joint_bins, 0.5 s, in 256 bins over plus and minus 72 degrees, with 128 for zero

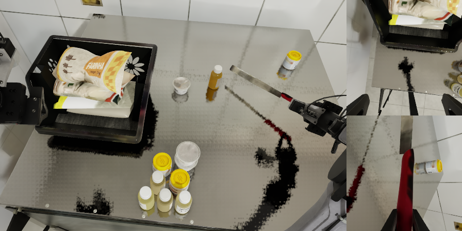R joints -41 116 71 4 -37 -96, 452 -484 90, 84 6 -53, 51 -36 78, 19. L joints 13 76 98 -85 6 12, 269 277 308, 44 1 -90, 0 -100 -1, 92. Camera -18 -3 702, 58 -5 -81, -2 -100 5

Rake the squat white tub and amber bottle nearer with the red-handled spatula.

116 136 141 129 144 140 0 128 128 128 128 128 128 255
